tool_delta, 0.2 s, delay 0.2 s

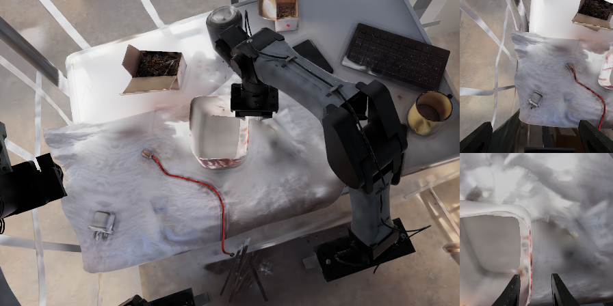R 2 772 356, -6 100 -5, 100 6 -2, 34. L -360 540 144, -17 88 44, 95 2 32, 92. Camera 859, -6 94 32, 100 7 0

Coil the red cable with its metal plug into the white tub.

R483522432507521478499 L500500500
